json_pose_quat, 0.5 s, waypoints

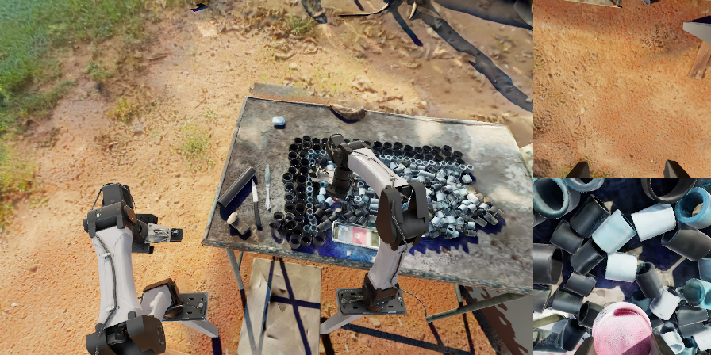R 338 -245 85, 0 -9 -100, 83 -55 5, 37. L 159 349 172, 23 -3 -97, -97 5 -23, 51. Camera -159 25 955, 55 -2 -83, -3 -100 0
{"right": {"position": [0.338, -0.245, 0.085], "rotation": [0.039, 0.881, 0.471, -0.020], "gripper": 0.037}, "left": {"position": [0.159, 0.349, 0.172], "rotation": [0.073, -0.685, 0.720, -0.089], "gripper": 0.051}}

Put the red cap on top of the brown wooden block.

{"right": {"position": [0.329, -0.245, 0.117], "rotation": [0.037, 0.880, 0.473, -0.023], "gripper": 0.034}, "left": {"rotation": [0.072, -0.685, 0.720, -0.089], "gripper": 0.052}}
